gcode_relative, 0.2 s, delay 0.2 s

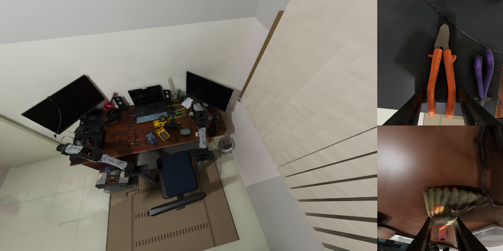R 395 -345 15, -11 -8 -99, 62 -79 -1, 40. L 264 739 67, 40 5 -92, 13 -99 1, 65. Camera -348 -103 1239, 50 -10 -86, -21 -98 -1

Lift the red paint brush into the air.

T1 G91 G1 X1.0 Y1.5 Z9.9 A2.7 B-3.5 C-0.2 S0.0
T2 G91 G1 X0.2 Y-0.9 Z19.5 A2.2 B-1.2 C-0.1 S66.0
